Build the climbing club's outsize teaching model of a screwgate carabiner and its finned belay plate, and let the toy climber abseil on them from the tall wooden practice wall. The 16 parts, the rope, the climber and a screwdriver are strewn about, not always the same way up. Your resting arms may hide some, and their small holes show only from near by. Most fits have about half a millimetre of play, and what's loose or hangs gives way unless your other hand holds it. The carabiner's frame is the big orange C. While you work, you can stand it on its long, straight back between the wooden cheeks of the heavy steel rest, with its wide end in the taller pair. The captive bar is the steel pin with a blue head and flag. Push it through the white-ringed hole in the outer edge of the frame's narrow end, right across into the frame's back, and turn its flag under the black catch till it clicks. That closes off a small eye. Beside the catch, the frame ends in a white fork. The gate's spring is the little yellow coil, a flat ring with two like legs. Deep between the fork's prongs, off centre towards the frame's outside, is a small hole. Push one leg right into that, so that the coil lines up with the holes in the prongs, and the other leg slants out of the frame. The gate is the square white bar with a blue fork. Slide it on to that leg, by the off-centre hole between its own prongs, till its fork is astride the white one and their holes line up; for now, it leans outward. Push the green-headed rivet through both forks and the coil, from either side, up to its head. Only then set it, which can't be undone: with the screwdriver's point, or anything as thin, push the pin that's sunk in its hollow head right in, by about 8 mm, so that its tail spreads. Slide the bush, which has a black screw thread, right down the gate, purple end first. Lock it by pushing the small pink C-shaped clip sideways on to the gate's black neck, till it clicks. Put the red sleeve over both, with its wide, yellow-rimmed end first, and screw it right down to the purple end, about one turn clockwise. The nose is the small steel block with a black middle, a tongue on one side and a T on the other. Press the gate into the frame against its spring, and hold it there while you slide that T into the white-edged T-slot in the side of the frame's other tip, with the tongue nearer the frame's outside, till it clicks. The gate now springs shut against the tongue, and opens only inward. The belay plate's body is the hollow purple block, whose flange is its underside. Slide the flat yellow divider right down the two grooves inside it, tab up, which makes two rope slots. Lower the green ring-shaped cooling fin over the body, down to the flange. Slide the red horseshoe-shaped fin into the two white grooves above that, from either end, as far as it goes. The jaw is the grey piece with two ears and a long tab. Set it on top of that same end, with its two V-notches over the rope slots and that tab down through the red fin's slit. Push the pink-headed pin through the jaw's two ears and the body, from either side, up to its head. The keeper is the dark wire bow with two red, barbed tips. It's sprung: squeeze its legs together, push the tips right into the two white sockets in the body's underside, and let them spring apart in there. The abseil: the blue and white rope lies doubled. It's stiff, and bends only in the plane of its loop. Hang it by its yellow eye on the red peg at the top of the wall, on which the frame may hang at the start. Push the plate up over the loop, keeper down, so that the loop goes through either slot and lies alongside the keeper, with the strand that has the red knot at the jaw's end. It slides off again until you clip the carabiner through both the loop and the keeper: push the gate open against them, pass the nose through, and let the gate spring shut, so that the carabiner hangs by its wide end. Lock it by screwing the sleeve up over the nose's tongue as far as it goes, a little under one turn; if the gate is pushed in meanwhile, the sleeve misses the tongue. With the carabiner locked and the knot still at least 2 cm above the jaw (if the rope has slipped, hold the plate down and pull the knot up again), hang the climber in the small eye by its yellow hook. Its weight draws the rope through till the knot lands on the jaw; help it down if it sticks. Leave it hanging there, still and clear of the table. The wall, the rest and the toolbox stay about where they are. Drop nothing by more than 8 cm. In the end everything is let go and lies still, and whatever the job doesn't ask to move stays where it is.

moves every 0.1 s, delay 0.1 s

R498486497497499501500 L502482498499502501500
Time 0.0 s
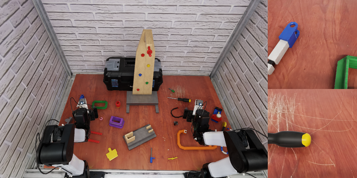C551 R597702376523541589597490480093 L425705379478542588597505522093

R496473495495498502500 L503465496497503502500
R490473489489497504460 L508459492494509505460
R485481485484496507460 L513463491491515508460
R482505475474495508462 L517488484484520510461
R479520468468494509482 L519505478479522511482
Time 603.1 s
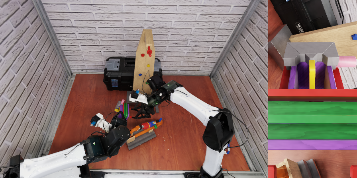C551 R502673351427565479495525597065 L483663344508531595540412525042

R491496495498498504490
R492496496498498504490
R494497498499499504490
R496497500500499503490
R498498501
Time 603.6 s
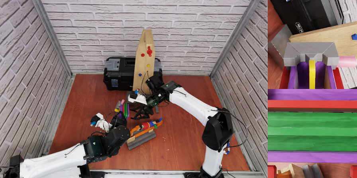C551 R500673350425562477492527596065 L483663344508531595540412525042

hold
hold
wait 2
R500501499499501498490
R499501499499502497490
R498500499499502498490
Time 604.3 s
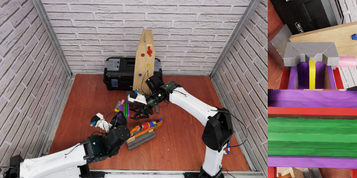C551 R499672350424561477492527596065 L483663344508531595540412525042

R497500499499502498490
hold
R500501502
R500501502
R501501503
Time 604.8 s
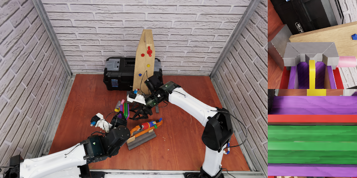C551 R498672349425561476493529596065 L483663344508531595540412525042

R501501502
R501501502
R501501501
R500501501
hold
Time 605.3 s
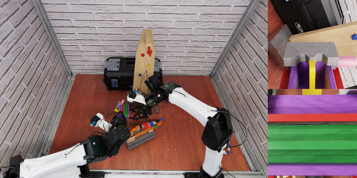C551 R498672349425562477494528596065 L483663344508531595540412525042

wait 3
R499500499
R498499499
R497498500
R497498500
R497498500
R497499500
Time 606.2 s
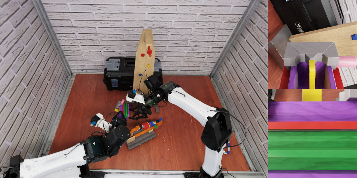C551 R497672350425562477494528596065 L483663344508531595540412525042

R496498500
R496498500
R497498501
R497499501
R498499500
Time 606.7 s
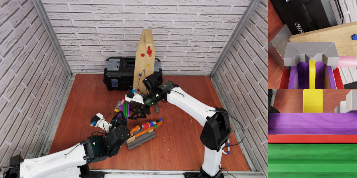C551 R496671350425562477493527596065 L483663344508531595540412525042

hold
hold
hold
R499499500
R497499500
R495498501
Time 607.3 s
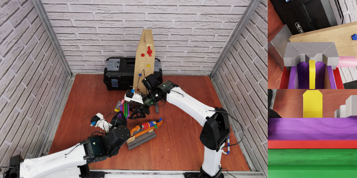C551 R495671350425562477494528596065 L483663344508531595540412525042

R495498501
R495498500
R494497500
R493496500
R491496500
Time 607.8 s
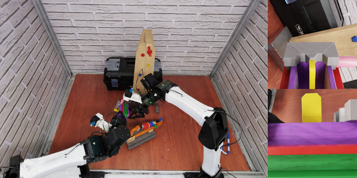C551 R494670350426563477494528596065 L482663344506531595540412526042

R492496500 L502501499
R493496500 L503501499
R494496499 L503500499
R494496499 L503500499
R494496499 L503500499
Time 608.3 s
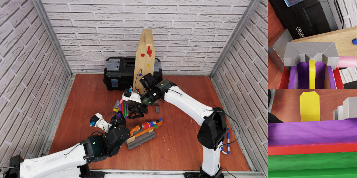C551 R493670350426564477495529596065 L481663344505530595541412526042

R494496499 L503500499
R494496500 L503500499
R495496500 L503500500
R495496500 L503500500
R495496500 L504500500
R495496500 L504501500
R495497501503496505490 L504501500
R495497501504493508490 L504501500
R495497501504493508490 L504500500
R495497500503494507490 L504500500
R496496500503496506490 L504500500
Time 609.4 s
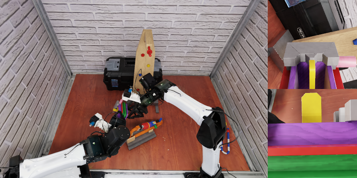C551 R493671350426563476493527596065 L481663344505531595541413526042

R497496500502496505490 L504500500
R497496500502496505490 L504500500
R497496500502497505490 L505500500
R497496500502497505490 L505500500
R497496500502497505490 L505500500
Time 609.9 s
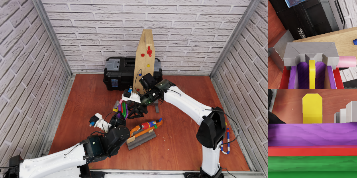C551 R492671350426562476492527596065 L481663344505531595541413526042

R497496500502497505490 L505500500
R497496500502497505490 L505500500
R497496500502497505514 L505500500
R497496500502497505500 L504500500
R498496500501497504500 L504500500
R501500500501498502491
R501500500501499502492
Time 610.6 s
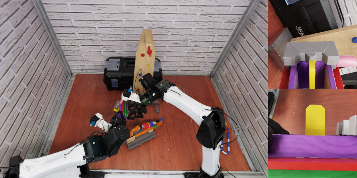C551 R491670350424560476489525596076 L482663344506531595541412526042

R501500499500499501494
hold
hold
hold
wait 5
R503501499500500500508
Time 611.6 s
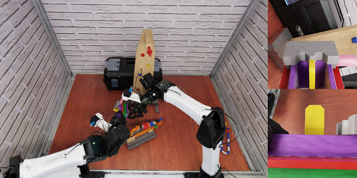C551 R491670350423559475488525596070 L482663344506531595540412526042

R505502499500500500508
R509503499500500499515
R512501500500501500511
R519500501500501500506 L498500500
R526499502 L496500500
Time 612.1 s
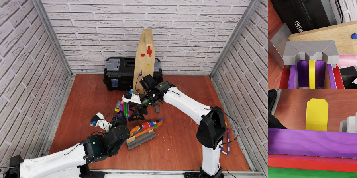C551 R492673350424559473485525596087 L484663344510532594540412525042

R531496502500503498500 L492499501501496503490
R534496504500504497500 L488499503502494503490
R533498503499504495500 L487499503502494503490
R529501501498504494500 L488499502502494503490
R526503499496504493500 L490500501501495503490
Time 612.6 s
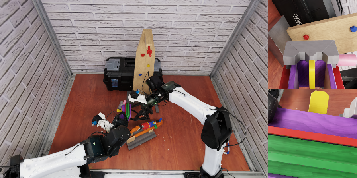C551 R499672351421556474482520596088 L485663343512532594539411525042

R525503497495504493500 L492500501501497503490
R524501496495504493500 L495501500
R524500495495504493500 L497501500
R524500495495504494500 L498501500
R524500495495504494500
